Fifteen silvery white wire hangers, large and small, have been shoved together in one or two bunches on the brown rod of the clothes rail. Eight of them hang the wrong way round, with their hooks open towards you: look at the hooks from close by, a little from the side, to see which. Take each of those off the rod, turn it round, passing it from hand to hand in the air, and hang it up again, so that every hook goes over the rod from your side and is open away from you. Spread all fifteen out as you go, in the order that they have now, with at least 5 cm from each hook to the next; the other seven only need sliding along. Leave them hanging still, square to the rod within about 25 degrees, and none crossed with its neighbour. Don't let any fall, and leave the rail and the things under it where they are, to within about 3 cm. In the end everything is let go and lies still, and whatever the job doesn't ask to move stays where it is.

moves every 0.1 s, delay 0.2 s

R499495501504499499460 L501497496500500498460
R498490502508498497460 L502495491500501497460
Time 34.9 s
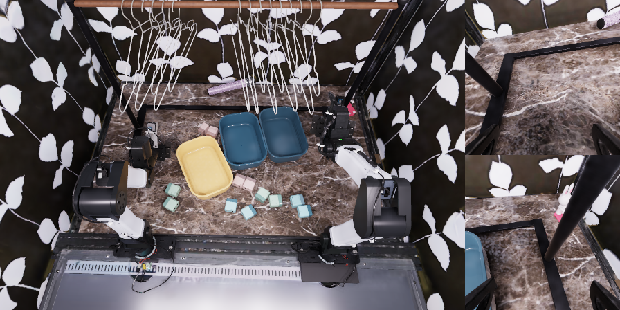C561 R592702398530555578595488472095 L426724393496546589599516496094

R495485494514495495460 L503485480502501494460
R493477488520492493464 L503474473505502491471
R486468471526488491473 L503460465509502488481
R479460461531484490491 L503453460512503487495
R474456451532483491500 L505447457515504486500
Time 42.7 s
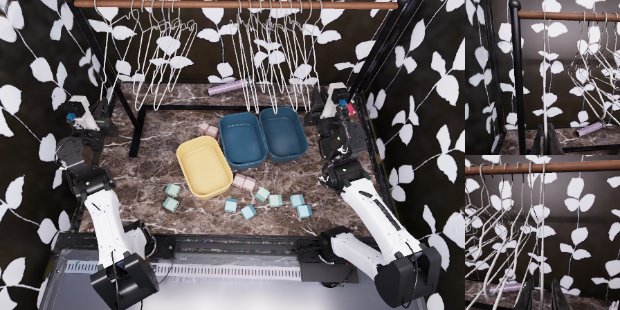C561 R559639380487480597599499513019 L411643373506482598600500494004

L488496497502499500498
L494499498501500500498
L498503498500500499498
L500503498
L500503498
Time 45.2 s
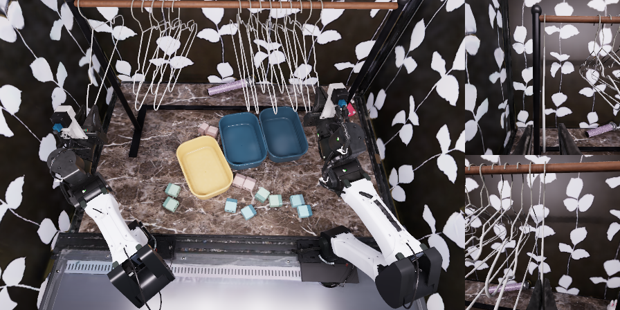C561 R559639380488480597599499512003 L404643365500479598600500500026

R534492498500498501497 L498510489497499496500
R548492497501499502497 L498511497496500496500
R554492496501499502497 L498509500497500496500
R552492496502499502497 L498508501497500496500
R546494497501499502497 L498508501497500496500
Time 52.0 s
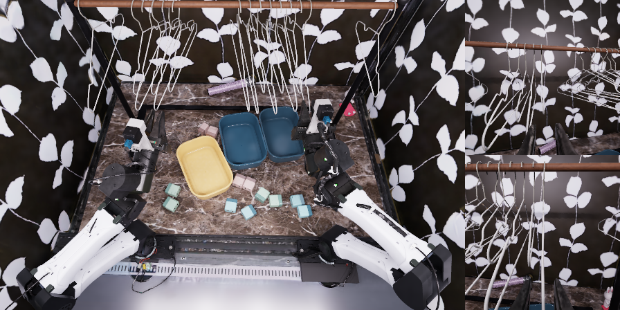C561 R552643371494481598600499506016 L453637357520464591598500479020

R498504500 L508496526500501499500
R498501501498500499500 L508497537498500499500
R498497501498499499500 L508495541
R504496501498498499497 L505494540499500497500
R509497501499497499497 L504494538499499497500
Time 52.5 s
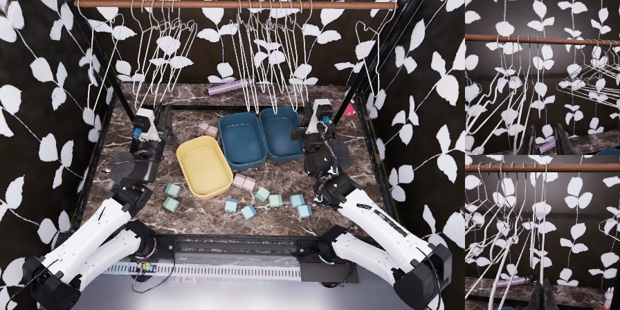C561 R551642370493481598600498507003 L457639366521468592598502479020

R521501501499496499497 L502494530499499497500
R530502500499496500497 L499492521501498497500
R540502499500496502498 L496491511502499497500
R543505499499496502497 L496493506502499497500
R540510501498497501498 L495493503502499497500
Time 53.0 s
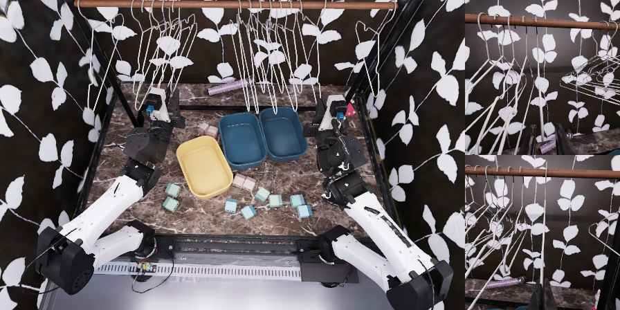C561 R561639371495480598600497505003 L460641380520473594598503480020

R534514502497496501497 L496493502501499497500
R525517504496496501498 L496494503501499497500
R521517504497497501498 L496495503501499497500
R514515503497498502497 L497498503
R510514503497498502498 L498500502
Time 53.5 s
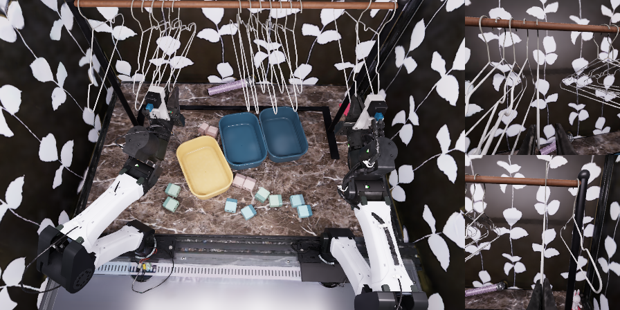C561 R582637370502477597600497498003 L459639380520472594598502480020

R504515502497498502498 L498499501
R502519503497499502498 L498498500
R500519503497499502498
R500515502497499502498
R500508501
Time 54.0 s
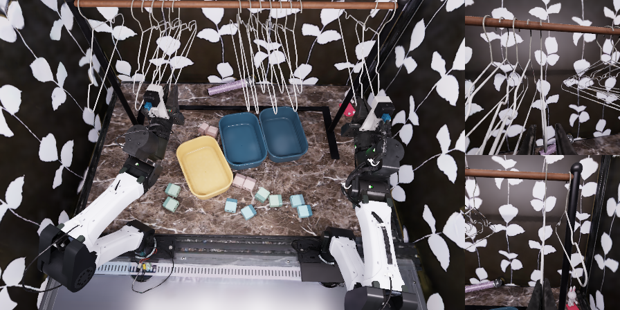C561 R586640370502480598600497498003 L459639381519472594598500481020

R500507500
R501507500
R501507501
R501507501
R500505501
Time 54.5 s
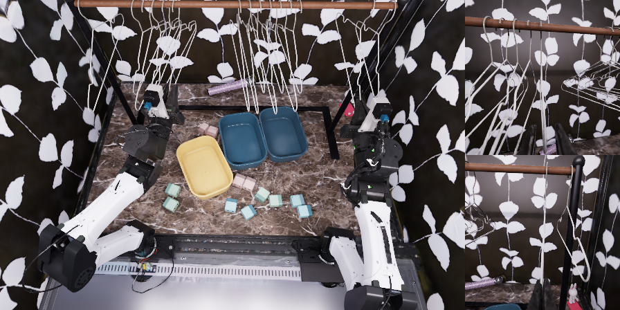C561 R586641371501481598600498498003 L459639381519471594598500481020

R500503500
R500503500
R500502500
R500502501
R501502501
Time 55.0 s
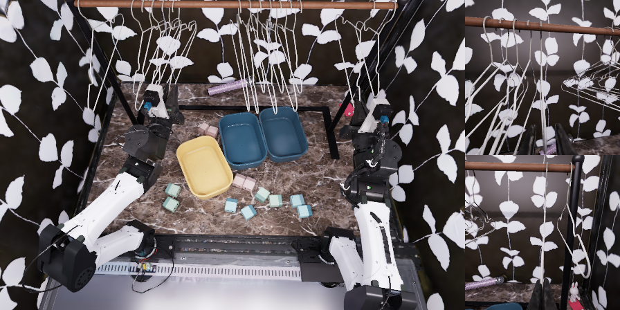C561 R586642370501481598600499499003 L459639381519471594598500481020

R501502501
R500502501
R500502501
R500502501
R500502501
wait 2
R500498501500500500498
R500495501501500500498
R498495498
R496494495502499500498
R497496495
R498500497
R498500497
R498499498
R499499499
R499499499
R499499499
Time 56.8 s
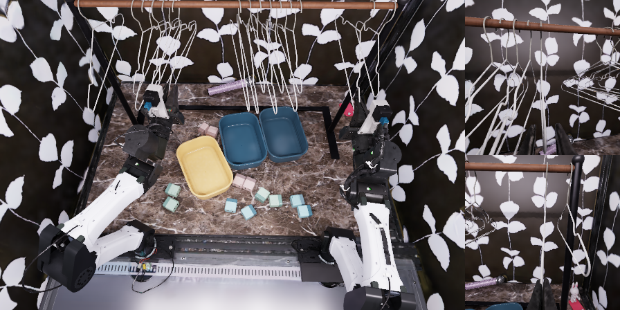C561 R586642370501480598600499499003 L459639381519471594598500481020

R498499499
hold
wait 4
R501499500500500500534 L498500500500498500481
R501500500499500500534 L496500500499496501481
R500503495499500500523 L496499500500497500494
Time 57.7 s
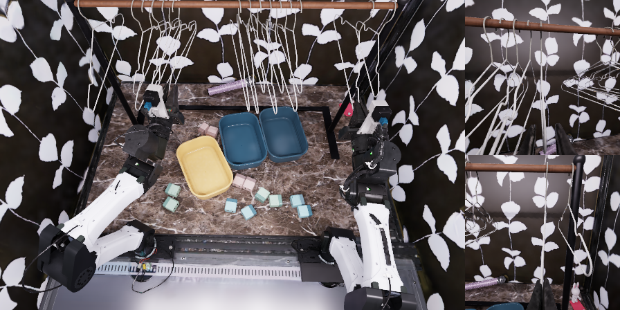C561 R585642370500480598600499500008 L459639381519471594598500481013

R500505489 L496498500500497500500
R499506474 L498496499501497499500
R499509464499499501500 L499494499502495498500
R493513461498494506500 L504491499502495496498
R488517464496489510500 L508488500502494495498
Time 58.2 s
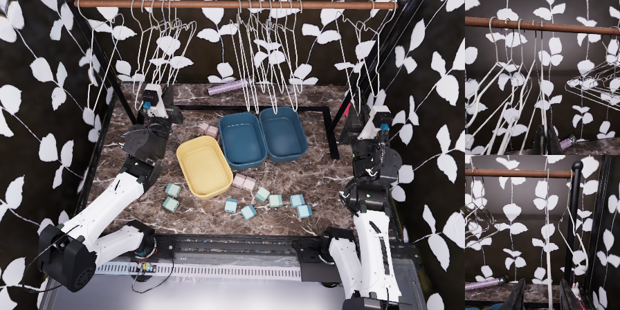C561 R585642364500478597600499499036 L457638381515472595599499484004

R476526473492479518500 L512486504501495495498
R468534479488472523500 L513486506500495495498
R458540484485463530500 L513488509499496496498
R451540487482457534500 L514490512497496497498
R447543492476452537500 L514494515494498498498
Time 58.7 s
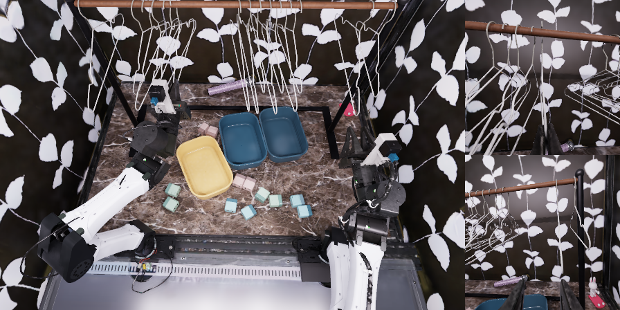C561 R579644349488474596598513516036 L462634382509472595599494489004

R445542494473448539500 L515497517491499499498
R448540499468449538500 L514506515490500499498
R452540504463450536500 L514514513489502499498
R459535509460454532500 L513525507489504498498
R464531510459457528500 L513529502490505497498
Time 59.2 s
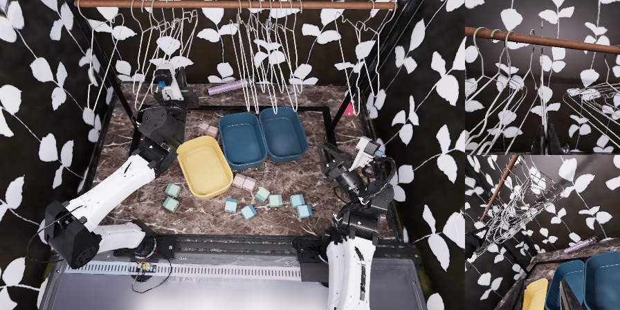C561 R562663349445488583559564549036 L467629387506476597599490492004

R471523511463463523500 L515537493492509493498
R476517510467468519500 L517546486493513489498
R482505509476475514500 L519561476493521482498
R487495509483480510500 L520562468495528475498
R492491508491485506500 L519556466495532471498
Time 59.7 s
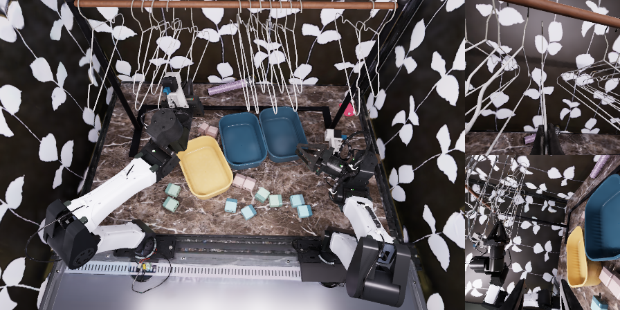C561 R551683359415501553509599512036 L471642385512487598597483486004

R495494506494490504500 L518548468494533469498
R497495503498494502500 L516533474493532470498
R498495501501496500500 L511526478492530472498
R499494502502497500500 L509520479491530473498
R500494502502498499500 L509518478489532473498
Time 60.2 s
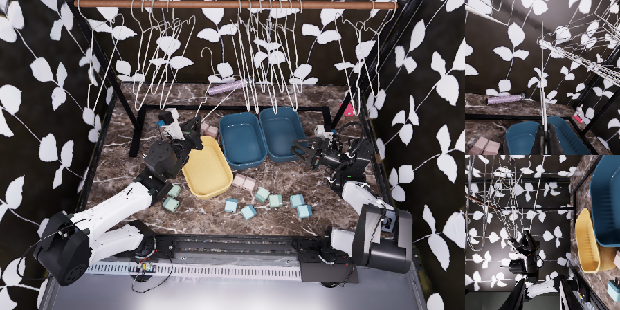C561 R549683362409500541499600498036 L475667375541494591579453461004

R500495502 L508516478487534474498
R500496502 L508513478485535475498
R500496501503498499500 L508514478481538476498
R499497501 L508517477478540478498
L505520479472541479498
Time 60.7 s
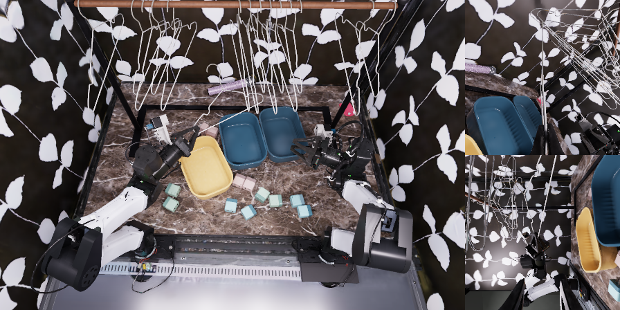C561 R549683362408500540500600498036 L473676372564493576546425454004

L503522479469543480498
L501519484468540483498
L500512489470537486498
L500503492476530490498
L499503495480525493498
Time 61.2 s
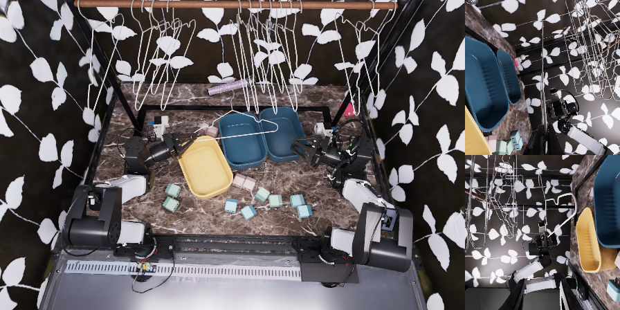C561 R549682362408500539500600500036 L470687372588498547508402480004

L499505497486517495498
L499507500490510497498
L499505498495506499498
L499501497498503500498
L498501498
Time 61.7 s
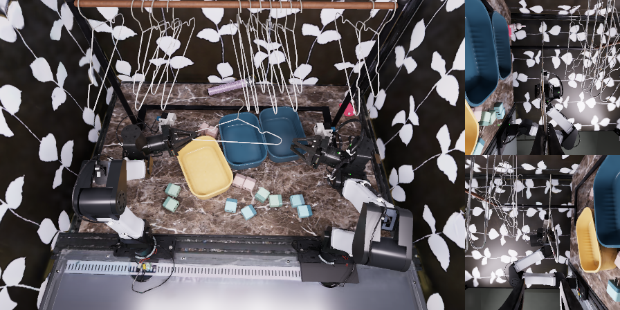C561 R549682362408500539500600500036 L470688373597498526497400501004

L498503499
L498503499
L498503499
L499503500
L499503500
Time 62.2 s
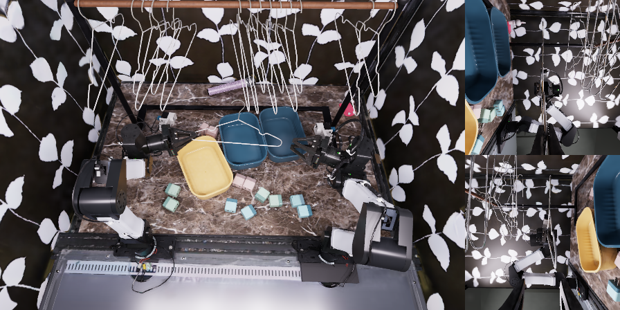C561 R549682362408500539500600500036 L470687373597498524498400501004

L500503500
L500502500
L500502500
L500502500
hold
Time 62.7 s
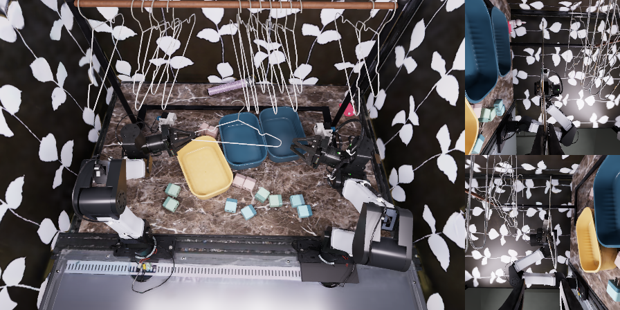C561 R549682362408500539500600500036 L469687373597498524498400502004

hold
hold
hold
hold
hold
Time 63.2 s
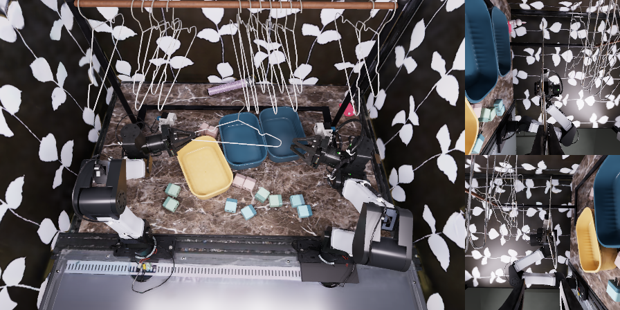C561 R549682362408500539500600500036 L469688373597498524498400502004

hold
hold
hold
hold
hold
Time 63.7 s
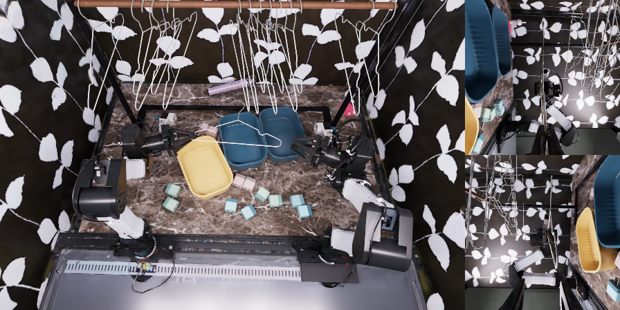C561 R549682362408500539500600500036 L469688373597498524498400502004

hold
hold
R499503502
R497507504501501499500
R491511507
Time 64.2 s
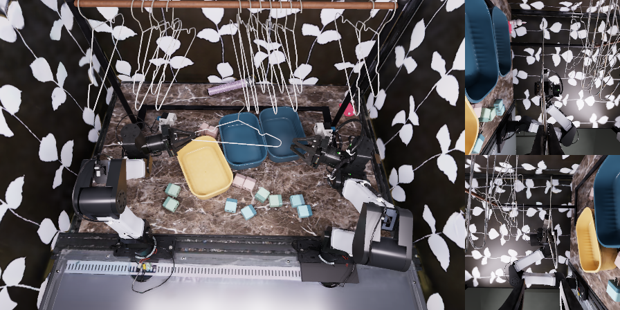C561 R549682362408500539500600500036 L469688373597498524498400502004

R486513510501503499500
R478511512501503499500
R473509514501504499500
R475506510501502500500
R480503509501501500500
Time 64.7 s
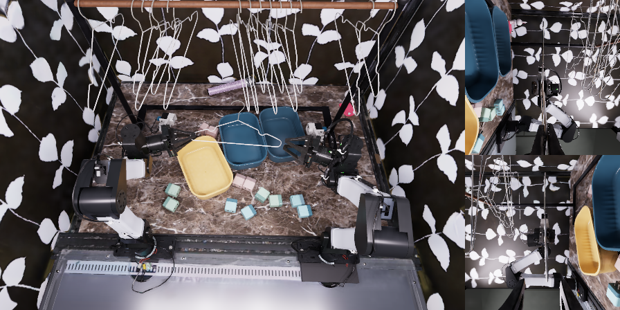C561 R542686365407501536501600498036 L469688373597498524498400503004

R490499507
R497497506502502500500
R501497504502503500500
R502499503
R502499502
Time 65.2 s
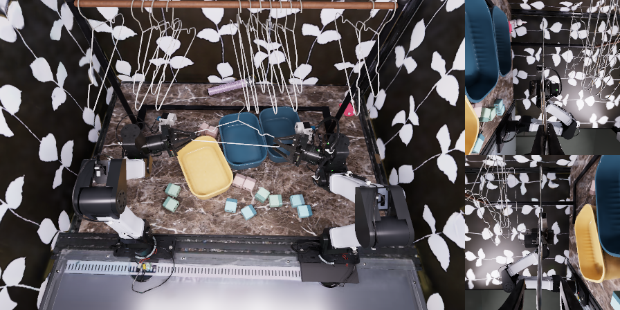C561 R535688366406501535501600498036 L469688373597498524498400503004

R501500502
hold
hold
hold
R500501499500500500464
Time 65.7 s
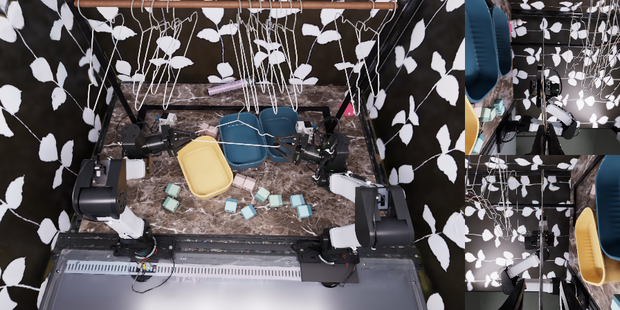C561 R535687367407501537501600499036 L469688373597498524498400503004

R500501499499500500464
R500501499499500500485
R500502499
R500502499
hold
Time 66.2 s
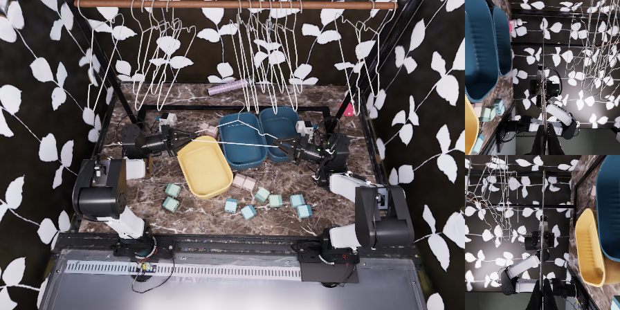C561 R535687367407501537501600500004 L469688373597498524498400503004

hold
hold
hold
hold
hold
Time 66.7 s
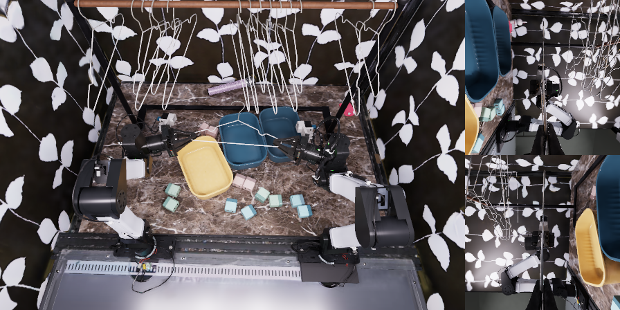C561 R535687367407501537501600500004 L469688373597498524498400503004

hold
hold
hold
hold
hold
